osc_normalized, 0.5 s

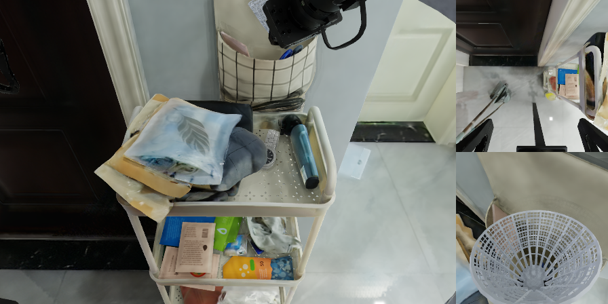R 418 -86 218, 64 26 -73, 50 -86 13, 20. L 269 333 221, 46 -2 -89, 1 -100 2, 95. Camera -83 -7 470, 69 1 -73, 1 -100 0

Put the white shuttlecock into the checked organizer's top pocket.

[0.004, -0.001, -0.004, -0.003, 0.004, 0.003, 0.61, 0.000, 0.000, 0.000, 0.000, 0.000, 0.000, -1.00]
